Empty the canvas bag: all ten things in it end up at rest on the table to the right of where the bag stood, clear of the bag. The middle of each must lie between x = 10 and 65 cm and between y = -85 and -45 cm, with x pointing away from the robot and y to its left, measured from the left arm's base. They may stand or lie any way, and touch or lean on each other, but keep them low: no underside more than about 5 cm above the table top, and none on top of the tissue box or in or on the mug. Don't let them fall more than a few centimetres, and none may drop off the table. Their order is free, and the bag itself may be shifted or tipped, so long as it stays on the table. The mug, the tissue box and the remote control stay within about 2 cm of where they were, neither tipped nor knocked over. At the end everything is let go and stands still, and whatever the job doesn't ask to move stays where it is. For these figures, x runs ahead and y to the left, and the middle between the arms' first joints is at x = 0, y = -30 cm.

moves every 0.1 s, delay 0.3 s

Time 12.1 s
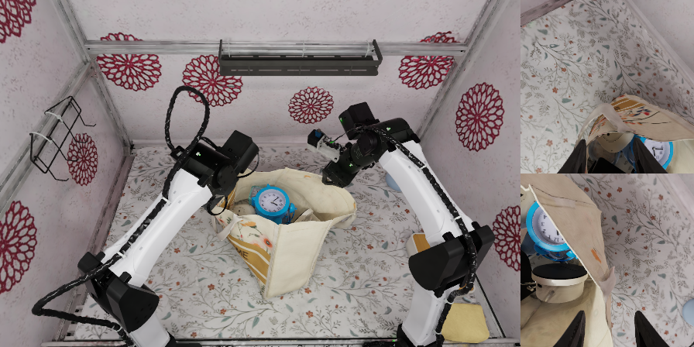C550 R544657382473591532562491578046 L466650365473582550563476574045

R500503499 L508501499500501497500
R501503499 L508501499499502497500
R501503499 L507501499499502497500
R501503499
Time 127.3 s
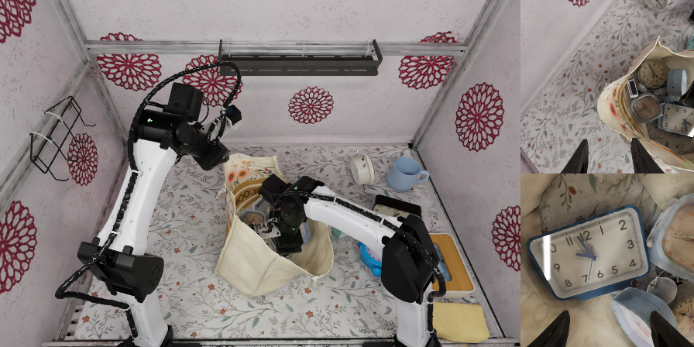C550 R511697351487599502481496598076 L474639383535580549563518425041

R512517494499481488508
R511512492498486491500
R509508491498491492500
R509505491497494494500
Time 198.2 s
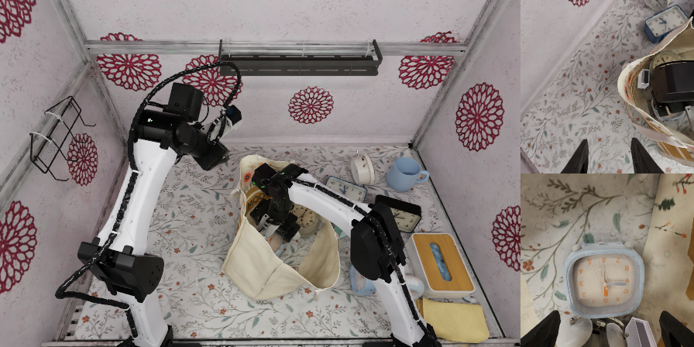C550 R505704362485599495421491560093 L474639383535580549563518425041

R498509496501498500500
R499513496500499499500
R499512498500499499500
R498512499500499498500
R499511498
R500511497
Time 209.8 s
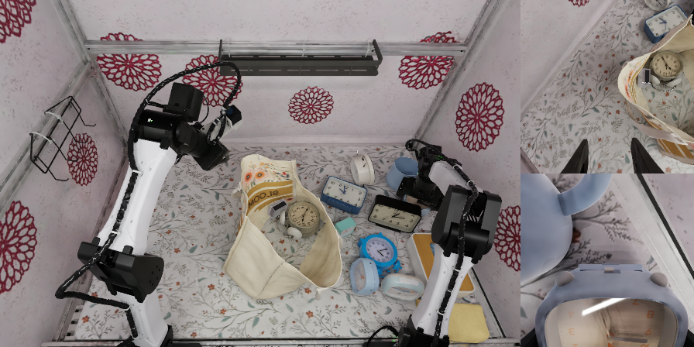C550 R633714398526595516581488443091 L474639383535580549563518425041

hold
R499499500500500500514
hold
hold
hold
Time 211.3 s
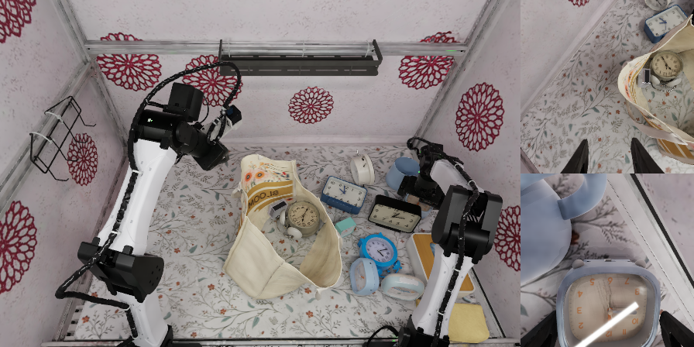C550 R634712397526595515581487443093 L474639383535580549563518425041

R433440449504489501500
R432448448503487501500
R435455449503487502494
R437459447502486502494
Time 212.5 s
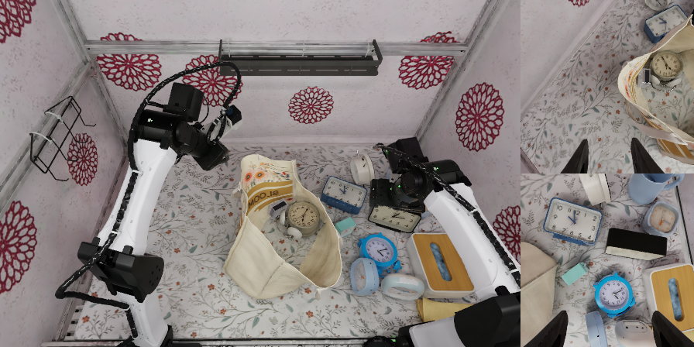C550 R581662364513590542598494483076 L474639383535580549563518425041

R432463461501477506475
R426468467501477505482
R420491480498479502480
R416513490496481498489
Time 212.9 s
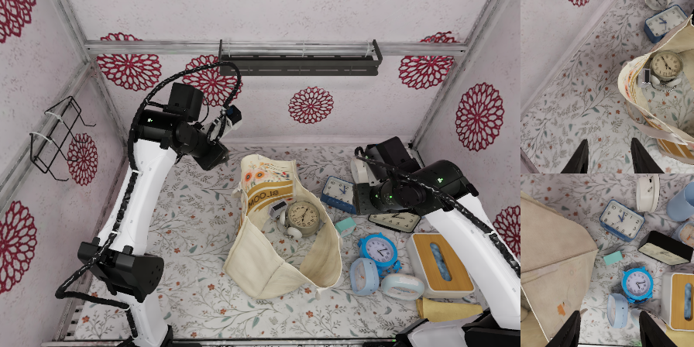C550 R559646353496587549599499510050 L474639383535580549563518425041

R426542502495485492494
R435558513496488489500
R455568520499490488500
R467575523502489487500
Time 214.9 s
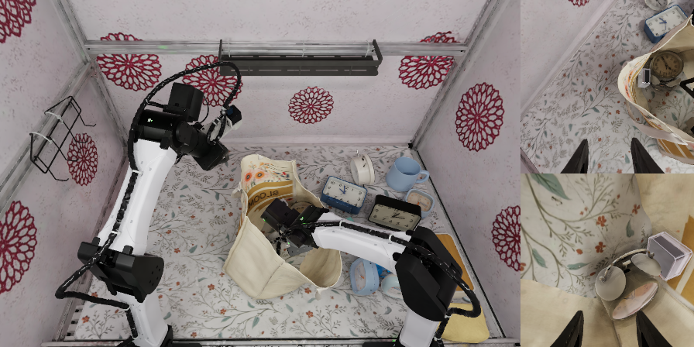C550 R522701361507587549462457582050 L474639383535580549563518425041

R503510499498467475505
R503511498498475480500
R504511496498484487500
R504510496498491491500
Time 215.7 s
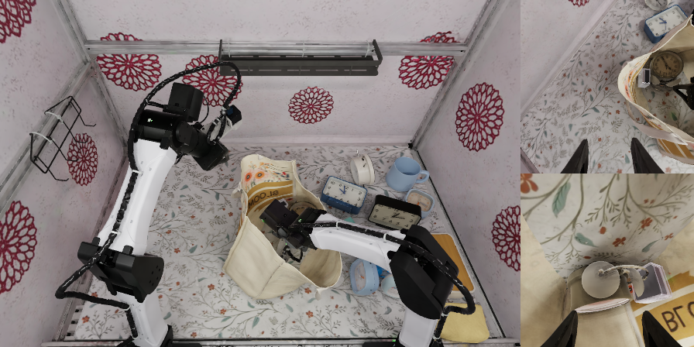C550 R522702364508583555412481543060 L474639383535580549563518425041

R504509494498498497500
R503507495498499498500
R502504496
hold
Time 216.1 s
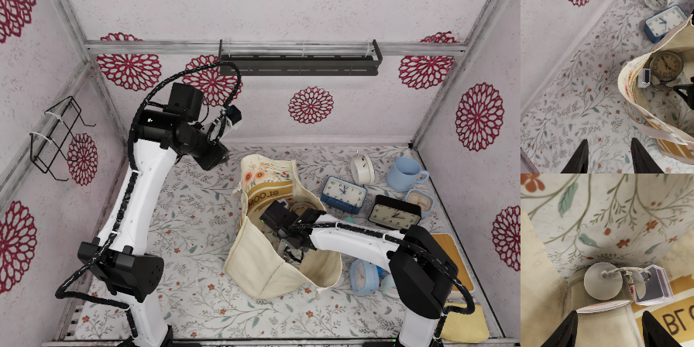C550 R523703363509583555411483541060 L474639383535580549563518425041

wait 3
R498500502
R497501503
R498505506499501499500
R499507509499501499500
R500511513498503498500
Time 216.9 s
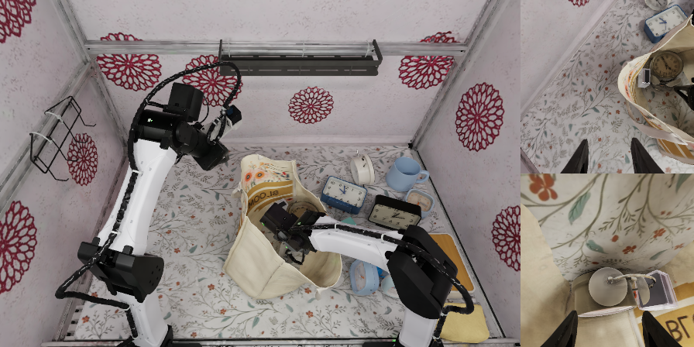C550 R523705362510584554410485541060 L474639383535580549563518425041

R501513516498503498500
R502515517498504498500
R505515518498505498500
R504510516499504499500
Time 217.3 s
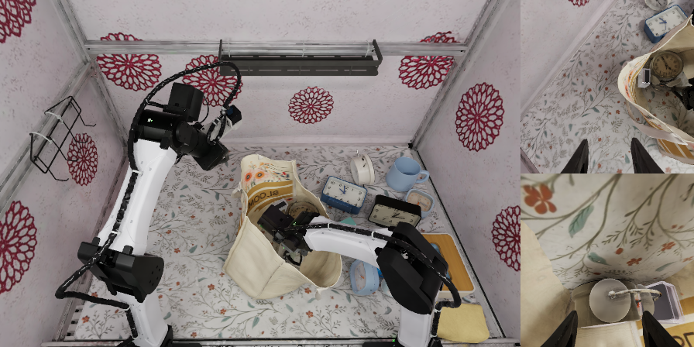C550 R523709363513585551409489541060 L474639383535580549563518425041

R502506514499503500500
R501503508
R499501506
R499500505500501502471
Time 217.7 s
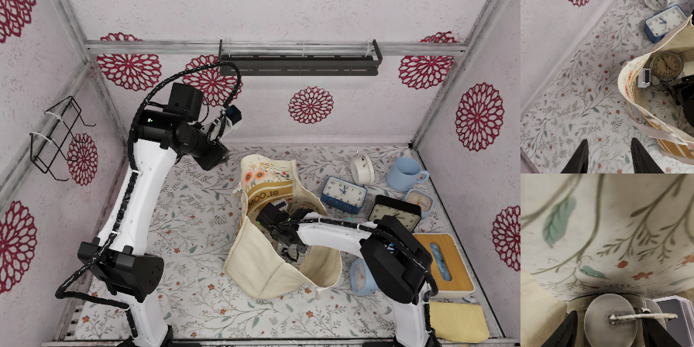C550 R524715367518585549411494545060 L474639383535580549563518425041

R499500505500501502471
R499500505500501501483
R499500504500501501483
R499500504500501501483
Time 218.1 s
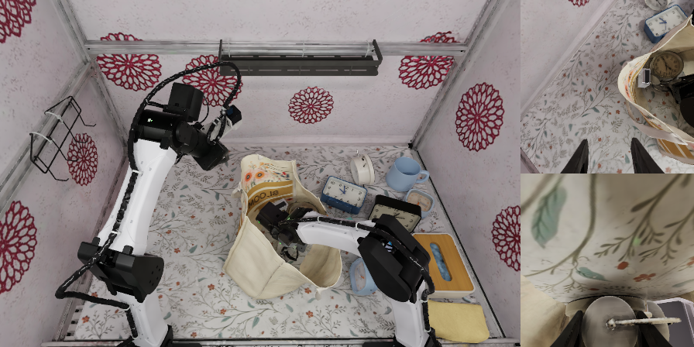C550 R524715367519585549411494545049 L474639383535580549563518425041

R500500504
R500500503
R498494500496501503490
R497489498492501504490
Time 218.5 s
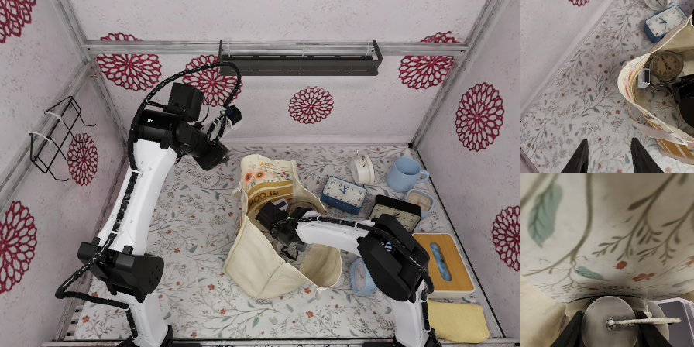C550 R524715368519585549411494545049 L474639383535580549563518425041

R494484496490502505490
R493481493489502506490
R493480490489502506490
R492478489489502506490
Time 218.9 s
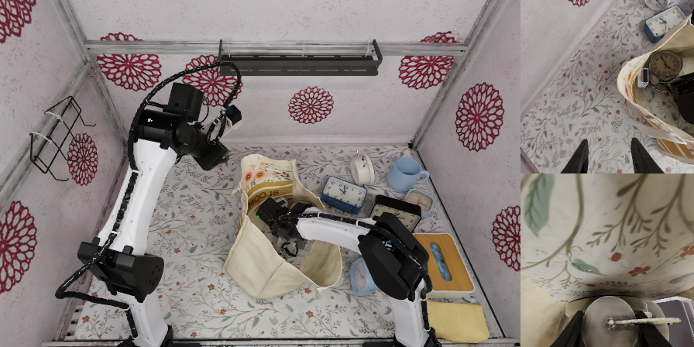C550 R524714368518588545412494547049 L474639383535580549563518425041

R495482492493502504490
R498487494496502502490
R501491496
R501491499
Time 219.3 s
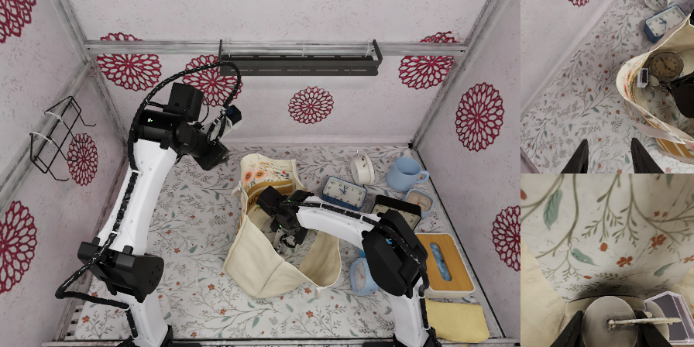C550 R521710367512594533413494549049 L474639383535580549563518425041

R501492499
R501492499
R500492500
R500493500
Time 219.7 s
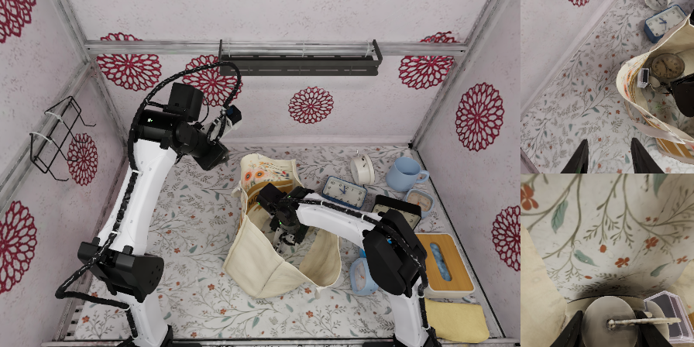C550 R521709366511595530413495550049 L474639383535580549563518425041

R499493501
R498494502503499501490
R498494503503499501490
R498494503503499501490
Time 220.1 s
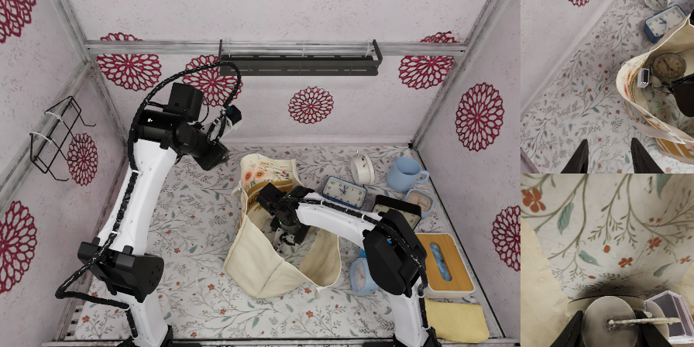C550 R521709365513595529414496551049 L474639383535580549563518425041

R499494503503499501490
R499494503
R500494503
R500495502
R501497501
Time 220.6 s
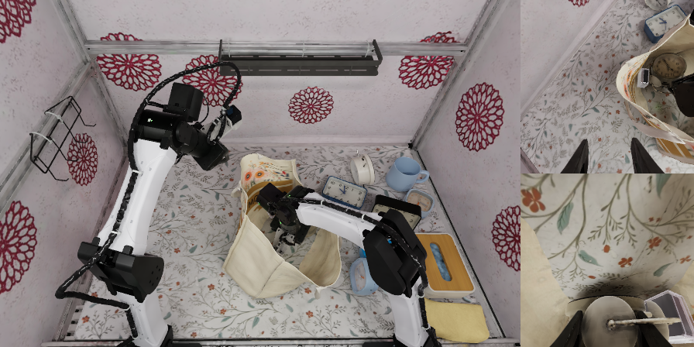C550 R521709365513595529414496551049 L474639383535580549563518425041

hold
hold
R501502499
R501502499
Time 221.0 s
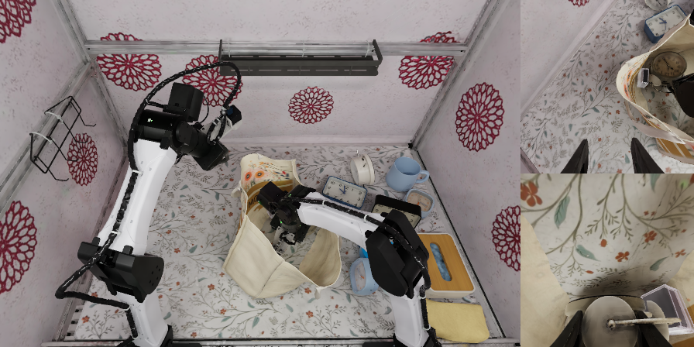C550 R521707366512594531414494551049 L474639383535580549563518425041

R501502499
R501502498
R501502498
R501501499
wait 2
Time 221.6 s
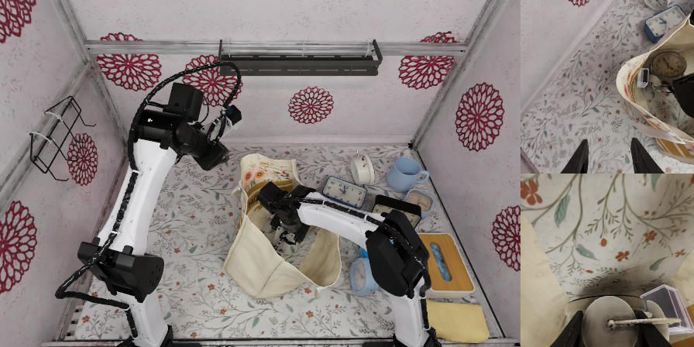C550 R521707366512594531414494550049 L474639383535580549563518425041

hold
R497494496500510507490
R495489494499519514490
R494484492499524519490
R493483490498526521490
R493484491497527522490
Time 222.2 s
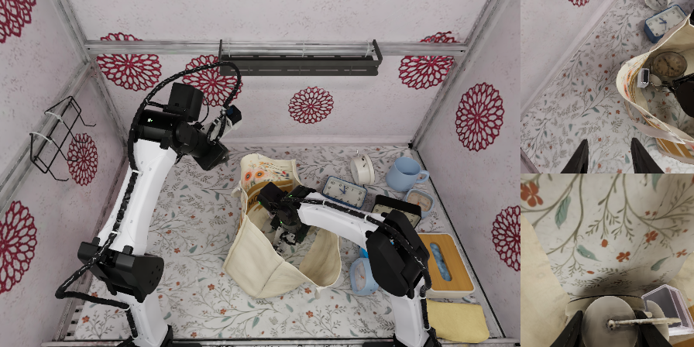C550 R521707366511594531416493553049 L474639383535580549563518425041

R492486492496528522490
R490486492495530524490
R488484491494531526490
R486481491494531528490
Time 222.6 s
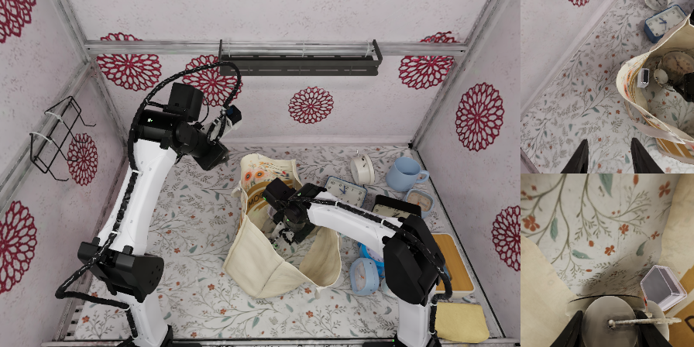C550 R520700363502595531432478570049 L474639383535580549563518425041

R485479491493531530490
R483480492493530530490
R482482492492528530490
R480485493492525528490
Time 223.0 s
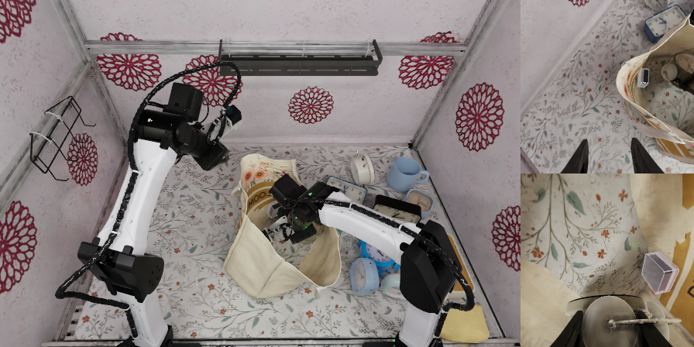C550 R519694361490595530460469586049 L474639383535580549563518425041

R479487494492522527490
R478489494492519526490
R477490494492517525490
R477490494492514524490
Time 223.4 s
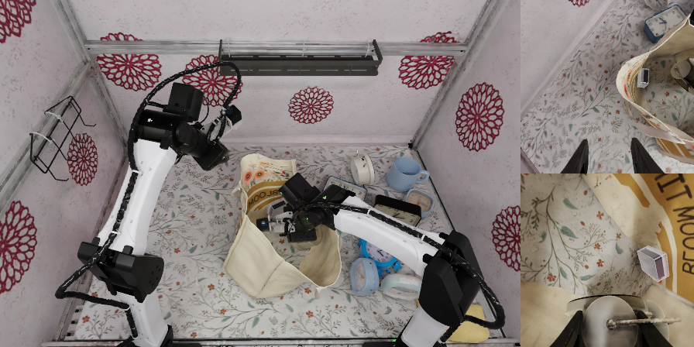C550 R518688358477593530492467594049 L474639383535580549563518425041

R476489493492512524490
R476486490492510523490
R477484488492508523490
R479478487494504521490
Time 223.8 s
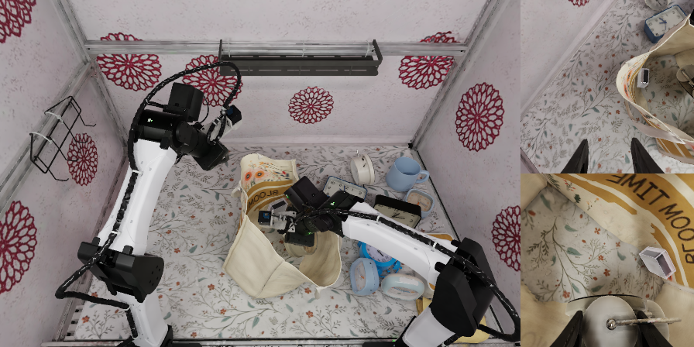C550 R516687355468590530514473595049 L474639383535580549563518425041

R480474486496501519490
R481470487498497517490
R482468487500494515490
R484469486501491511490
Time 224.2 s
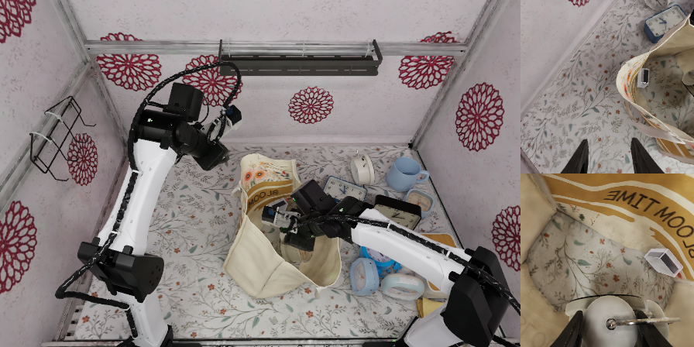C550 R515683352459586529526481595049 L474639383535580549563518425041

R486470485502489509490
R489467483503485505490
R490462482505482504490
R491449480509477503490
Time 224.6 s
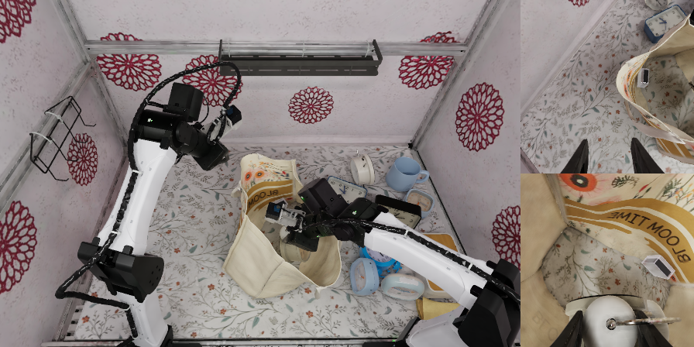C550 R515676349452582530526481595049 L474639383535580549563518425041

R494441477511474502490
R495429474514471501490
R497421472515469501490
R498418471515471501490
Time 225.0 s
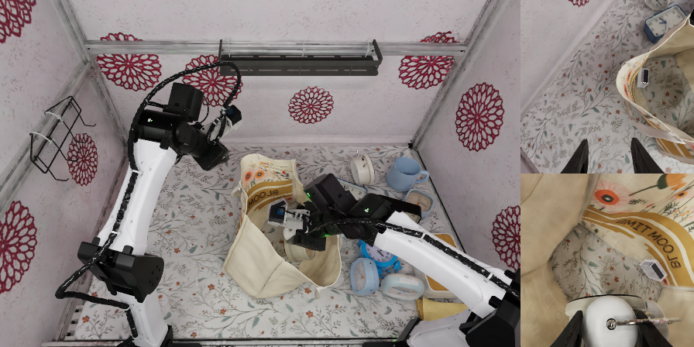C550 R516667344450582528513475596049 L474639383535580549563518425041

R499420470514473501490
R494413485514485508490
R488407502513495515490
R503423523507514522490
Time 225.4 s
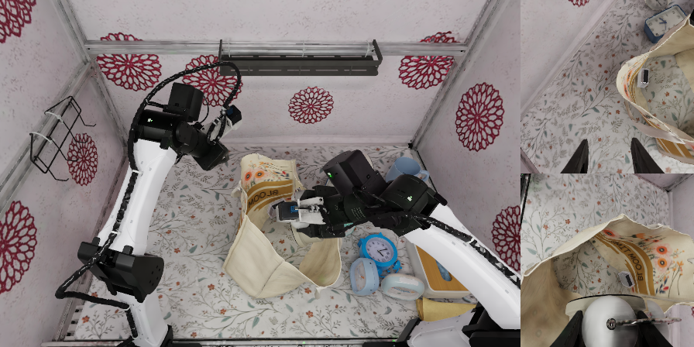C550 R519639338444576531491457590049 L474639383535580549563518425041

R521440537502530526490
R520472531496526519490
R506481523497516514490
R490486514500505510490
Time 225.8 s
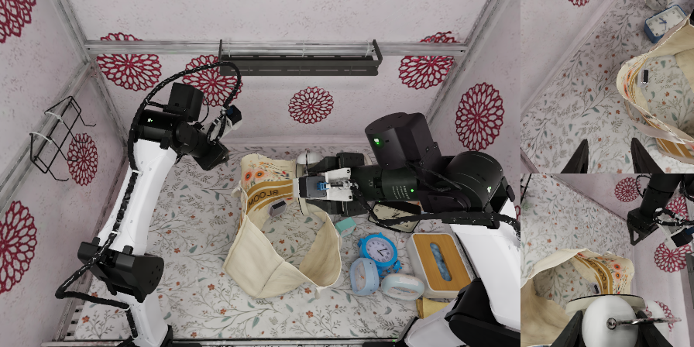C550 R521609338434561543499441581049 L474639383535580549563518425041

R484488511501500509490
R483488510502498508490
R483488510502498508490
R484488510503498507490
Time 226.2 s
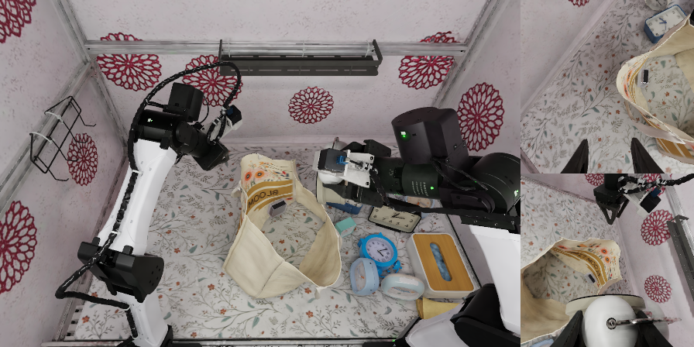C550 R529606342440558555520445581049 L474639383535580549563518425041

R485488508503498506490
R490488505503498505490
R494489502503498504490
R498491499503498503490
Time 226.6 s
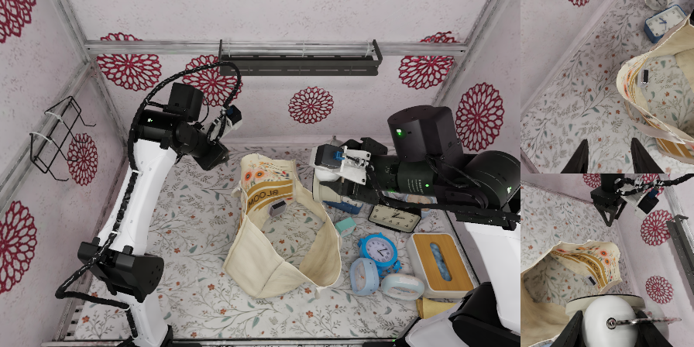C550 R527606344439557554522446581049 L474639383535580549563518425041

R500495499
R501498499
R502500498
R502500498
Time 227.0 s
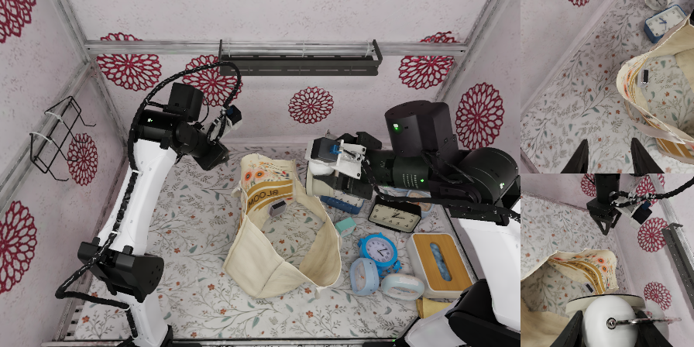C550 R525604345436554554523445581049 L474639383535580549563518425041

R502500498
R502500499
R503500499
R503500499
R502500498
R501501499
R500502500
R500503501
R500503500
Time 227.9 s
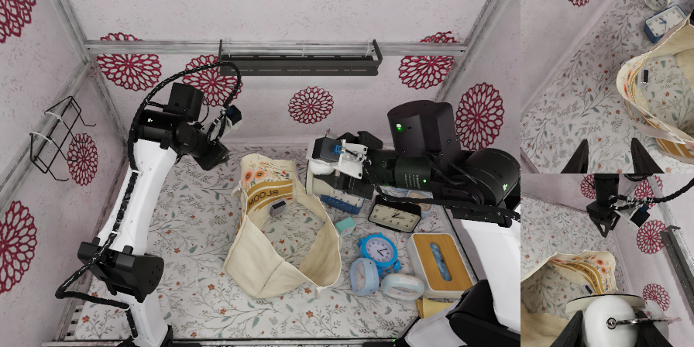C550 R525603345435553555522445580049 L474639383535580549563518425041

R519508515496516504490
R538513529493532509490
R554519543494544511490
R561517553498551512490
R559519558502549510490
R557522561505547508490
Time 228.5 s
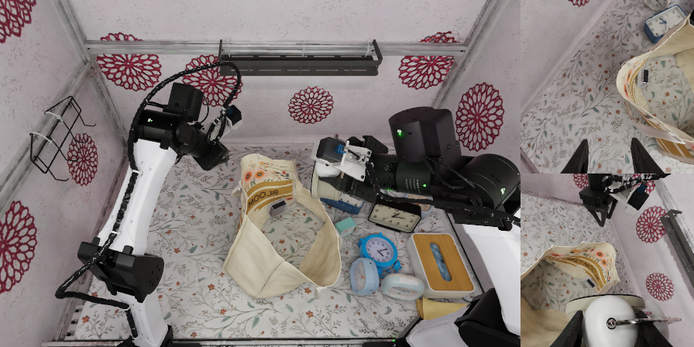C550 R531608348442555560534450579049 L474639383535580549563518425041

R556526562507544505490
R556527561509541502490
R556525559511538501490
R557524559512536500490
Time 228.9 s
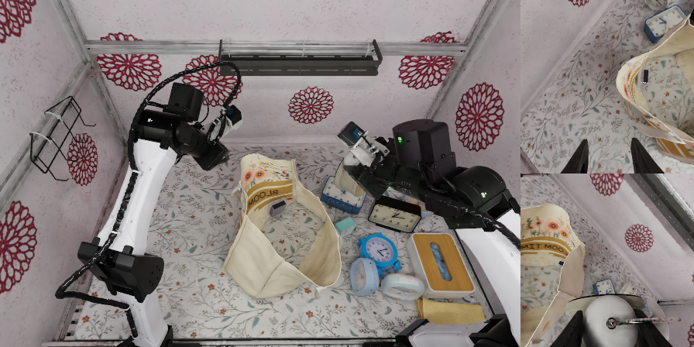C550 R550619363473556579568453556049 L474639383535580549563518425041

R556528559512533499490
R555535559511531498490
R554543556508529499490
R553546553507528499490
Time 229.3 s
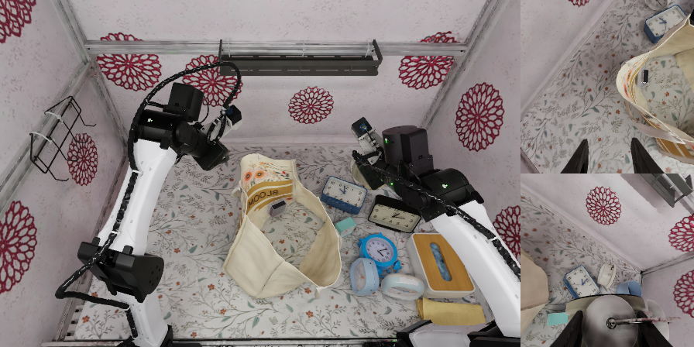C550 R567632379504553585582450527049 L474639383535580549563518425041

R552546549507525500490
R550546545507523501490
R541542535506519501490
R533537527505516501490
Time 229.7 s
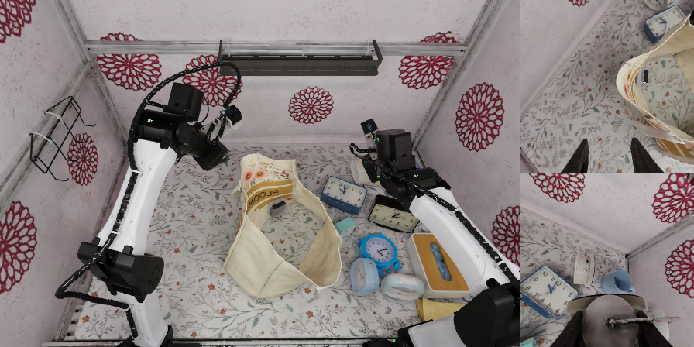C550 R583650395527551582585447505049 L474639383535580549563518425041

R522530517505512501490
R516526512506509501490
R513527507505508500490
R511529505504507500490
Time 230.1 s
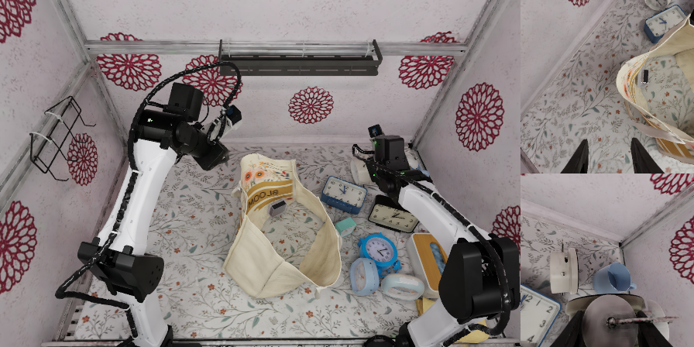C550 R594665405539551577585447492049 L474639383535580549563518425041

R510531504503506500490
R510531503503506499490
R510535500500506499490
R510540497497506498490
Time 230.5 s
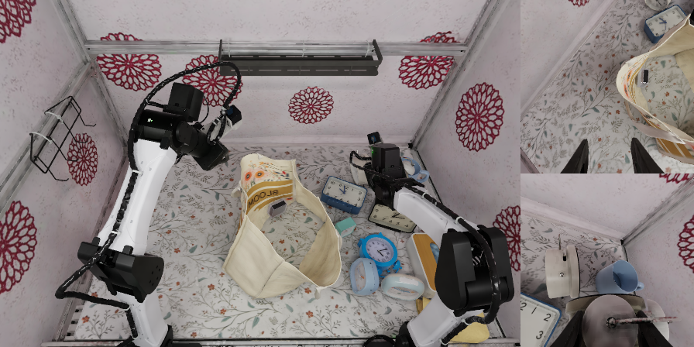C550 R595674407540550577585448489049 L474639383535580549563518425041

R509536497498505498490
R509531498499505499490
R509522499500505499490
R508515501501505499490
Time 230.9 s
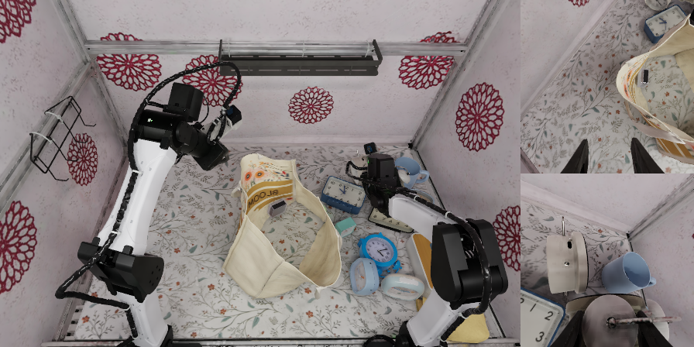C550 R595685406541551576585448489049 L474639383535580549563518425041

R507511500501505499490
R507511499500505499490
R507510498500505499490
R507510498499505499490
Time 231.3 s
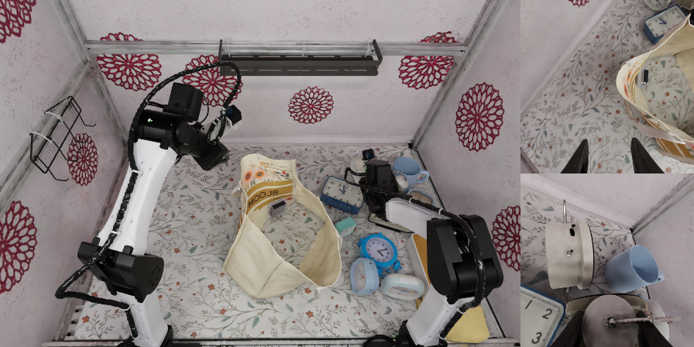C550 R596690406541551575585448489049 L474639383535580549563518425041

R507510498499505499490
R507511498499505499490
R506509497499504499490
R505505497499503499490
